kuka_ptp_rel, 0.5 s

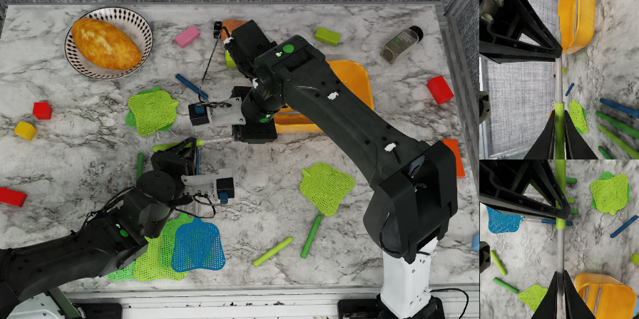R joints 34 117 107 -70 -18 -62, 329 -18 142, -5 33 -94, 99 14 0, 8. L joints -47 84 25 39 -24 73, 311 71 133, 88 -35 -31, -34 -3 -94, 12. Camera 6 -4 850, 36 -2 -93, -2 -100 2

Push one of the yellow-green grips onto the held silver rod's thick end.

R: PTP_REL {A1 0.55, A2 0.16, A3 0.51, A4 -0.64, A5 -1.12, A6 1.24}
R: GRIP(0.0)
L: PTP_REL {A1 -0.61, A2 -0.22, A3 0.52, A4 -0.21, A5 3.01, A6 -0.23}
L: GRIP(0.0)
